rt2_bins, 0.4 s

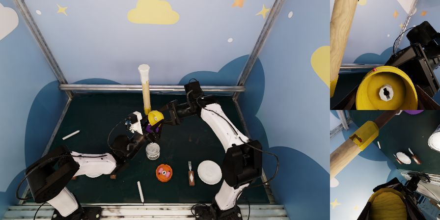R 346 -52 269, 7 87 -48, -67 -32 -67, 48. L 327 -29 274, 77 -60 22, -63 -68 36, 81. Camera -125 -53 885, 64 -2 -77, -1 -100 2

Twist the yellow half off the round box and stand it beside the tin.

0 128 128 128 128 128 128 159 129 129 127 128 128 129 76
